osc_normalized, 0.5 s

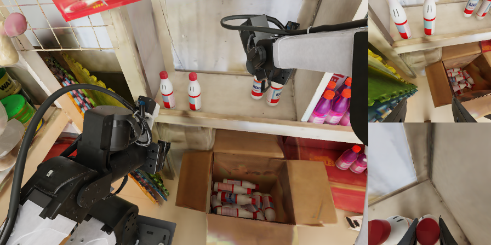R 501 -94 621, 70 -41 -59, -49 -87 2, 25. L 192 195 618, 76 -13 -64, -17 -99 0, 56. Camera -75 20 1043, 61 22 -76, 23 -97 -10

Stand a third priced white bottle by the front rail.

[-0.004, 0.004, 0.161, 0.004, -0.007, 0.018, 0.70, 0.000, 0.000, 0.000, 0.000, 0.000, 0.000, -0.25]
